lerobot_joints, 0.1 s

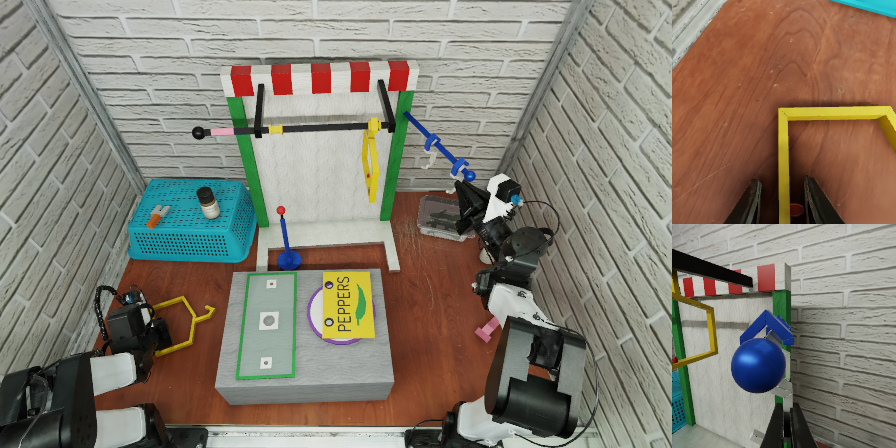R joints -18 86 45 63 -43 15, 427 -320 352, 86 45 26, 46 -89 0, 5. L joints 17 75 9 21 -4 -4, 259 394 15, 64 27 -72, 38 -92 0, 30. Camera -115 -57 903, 62 0 -78, 0 -100 1
{"right_j1.pos": -18.1, "right_j2.pos": 85.9, "right_j3.pos": 45.4, "right_j4.pos": 62.6, "right_j5.pos": -43.4, "right_j6.pos": 15.3, "right_grip.pos": 6, "left_j1.pos": 17.2, "left_j2.pos": 75.4, "left_j3.pos": 9.0, "left_j4.pos": 20.6, "left_j5.pos": -3.9, "left_j6.pos": -3.7, "left_grip.pos": 33}

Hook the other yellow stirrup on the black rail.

{"right_j1.pos": -18.1, "right_j2.pos": 85.9, "right_j3.pos": 45.4, "right_j4.pos": 62.6, "right_j5.pos": -43.4, "right_j6.pos": 15.3, "right_grip.pos": 0, "left_j1.pos": 17.1, "left_j2.pos": 75.4, "left_j3.pos": 9.6, "left_j4.pos": 20.7, "left_j5.pos": -3.9, "left_j6.pos": -3.7, "left_grip.pos": 34}
